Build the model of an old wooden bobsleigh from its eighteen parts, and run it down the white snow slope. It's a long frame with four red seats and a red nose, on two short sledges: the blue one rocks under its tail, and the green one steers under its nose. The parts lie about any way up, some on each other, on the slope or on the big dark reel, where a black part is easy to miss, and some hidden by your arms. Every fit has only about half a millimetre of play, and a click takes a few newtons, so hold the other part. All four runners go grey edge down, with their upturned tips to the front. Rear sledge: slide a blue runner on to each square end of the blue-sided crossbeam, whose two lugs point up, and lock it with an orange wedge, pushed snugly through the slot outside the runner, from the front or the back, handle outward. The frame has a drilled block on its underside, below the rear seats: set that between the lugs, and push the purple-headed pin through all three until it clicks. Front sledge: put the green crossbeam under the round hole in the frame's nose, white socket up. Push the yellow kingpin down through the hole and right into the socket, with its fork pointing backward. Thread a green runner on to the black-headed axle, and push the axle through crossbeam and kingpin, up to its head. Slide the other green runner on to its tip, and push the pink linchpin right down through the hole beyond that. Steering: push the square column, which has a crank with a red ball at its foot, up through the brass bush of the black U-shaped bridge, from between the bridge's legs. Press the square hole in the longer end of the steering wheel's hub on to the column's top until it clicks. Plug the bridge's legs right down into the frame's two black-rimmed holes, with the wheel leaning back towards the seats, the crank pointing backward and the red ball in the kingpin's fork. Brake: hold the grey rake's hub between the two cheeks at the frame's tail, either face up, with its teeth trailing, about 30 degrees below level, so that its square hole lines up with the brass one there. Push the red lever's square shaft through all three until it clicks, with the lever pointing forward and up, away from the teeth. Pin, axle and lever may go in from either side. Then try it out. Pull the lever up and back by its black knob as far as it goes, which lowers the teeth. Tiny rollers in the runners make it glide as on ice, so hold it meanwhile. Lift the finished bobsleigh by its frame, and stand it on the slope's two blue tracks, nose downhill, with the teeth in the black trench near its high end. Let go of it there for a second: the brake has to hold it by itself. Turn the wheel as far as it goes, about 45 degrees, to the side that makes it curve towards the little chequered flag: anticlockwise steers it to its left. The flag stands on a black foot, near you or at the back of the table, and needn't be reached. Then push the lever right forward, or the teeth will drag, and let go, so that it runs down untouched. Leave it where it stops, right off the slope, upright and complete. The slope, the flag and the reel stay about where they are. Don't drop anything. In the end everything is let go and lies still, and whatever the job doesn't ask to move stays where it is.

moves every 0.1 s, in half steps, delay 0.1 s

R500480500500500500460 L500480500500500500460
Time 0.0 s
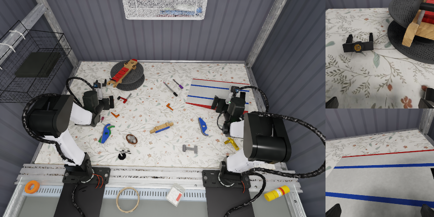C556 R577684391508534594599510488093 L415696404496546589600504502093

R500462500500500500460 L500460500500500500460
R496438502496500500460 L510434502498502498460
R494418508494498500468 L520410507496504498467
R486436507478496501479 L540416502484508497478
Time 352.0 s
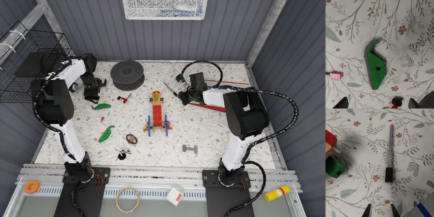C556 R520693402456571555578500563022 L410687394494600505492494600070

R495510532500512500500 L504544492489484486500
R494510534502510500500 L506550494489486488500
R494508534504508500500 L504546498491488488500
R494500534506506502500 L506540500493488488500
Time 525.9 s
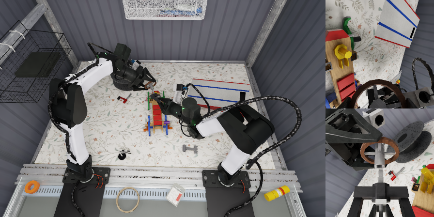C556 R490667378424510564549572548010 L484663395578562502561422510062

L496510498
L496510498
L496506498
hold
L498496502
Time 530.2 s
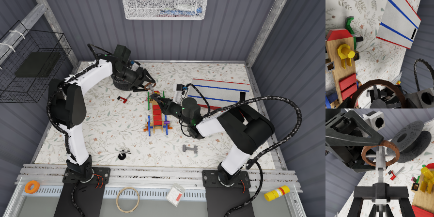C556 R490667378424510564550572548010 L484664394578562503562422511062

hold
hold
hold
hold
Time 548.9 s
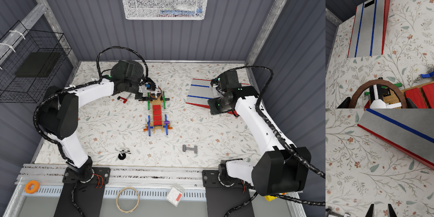C556 R555670364490591541598501522016 L491669388584552515486548413062

hold
hold
hold
hold
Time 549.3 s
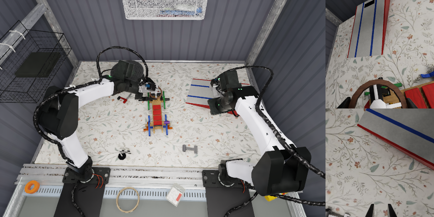C556 R555670364490591541598500522016 L491669388584552515486548413062

hold
hold
hold
hold
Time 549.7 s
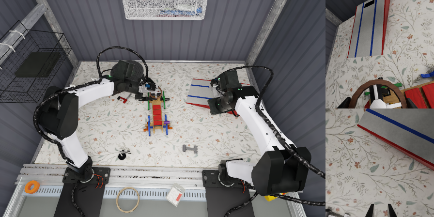C556 R555670364490591541598500522016 L491669388584552515486548413062

hold
hold
L496500502
L494500504
L494500504
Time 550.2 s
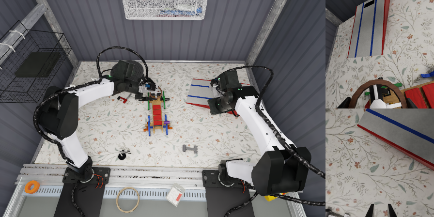C556 R555670364490591541598500522016 L491669388584552515486548413062

hold
hold
L498496502
L498496502
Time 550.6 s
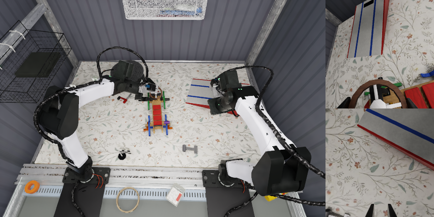C556 R555670364490591541598500522016 L491670388584553515485548413062

L498496502
L498494502
L500492502
L500492502
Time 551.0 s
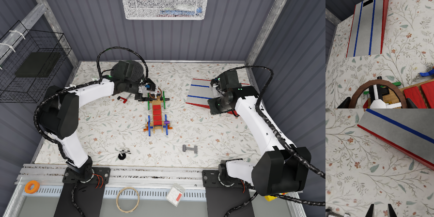C556 R555670364490591541598500522016 L491670388584553515485547413062

L502492502
L502494502
L502494502
L502496500
L502496500
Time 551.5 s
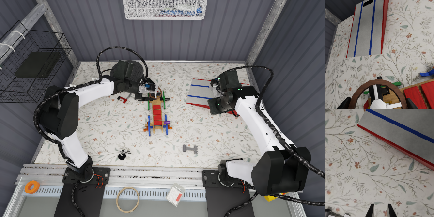C556 R555670364490591541598500522016 L491670388584553515485547413062

hold
hold
hold
hold
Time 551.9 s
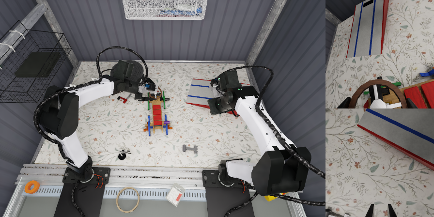C556 R555670364490591541598500522016 L491670388584553514485547413062

hold
hold
hold
hold
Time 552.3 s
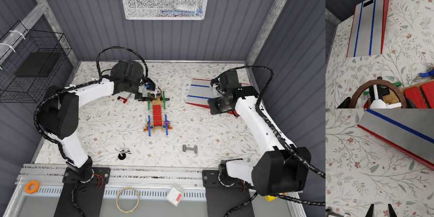C556 R555670364490591541598500522016 L491670388584553514485547413062

hold
L500494502
L500492502
L500492504
L500496504
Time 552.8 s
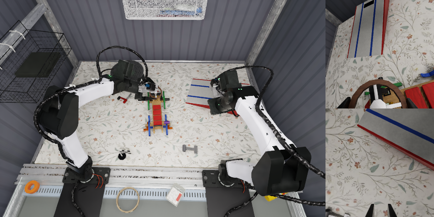C556 R555670364490591541598500522016 L491669388584552515485548413062

hold
L498504500
L498506498
L498508498
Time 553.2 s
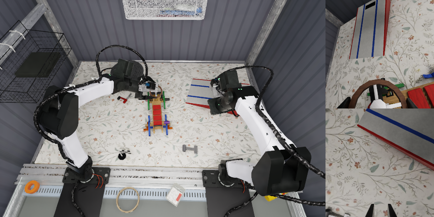C556 R555670364490591541598500522016 L491668389584552515486549414062

L498508498
L498506498
L498506498
L498506500
L498504500
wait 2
